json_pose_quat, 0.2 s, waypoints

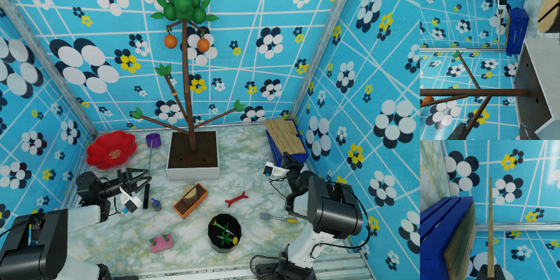R 407 -400 155, 100 0 -1, 1 -1 100, 5. L 323 170 201, 34 -94 0, 0 0 -100, 45. Camera -65 -43 839, 65 -4 -76, -7 -100 -1
{"right": {"position": [0.407, -0.400, 0.155], "rotation": [0.495, 0.505, 0.499, 0.501], "gripper": 0.005}, "left": {"position": [0.323, 0.170, 0.201], "rotation": [0.121, -0.123, 0.697, -0.696], "gripper": 0.045}}

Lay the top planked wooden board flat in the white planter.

{"right": {"position": [0.373, -0.341, 0.181], "rotation": [0.434, 0.408, 0.560, 0.576], "gripper": 0.000}, "left": {"position": [0.323, 0.169, 0.201], "rotation": [0.122, -0.122, 0.698, -0.695], "gripper": 0.046}}
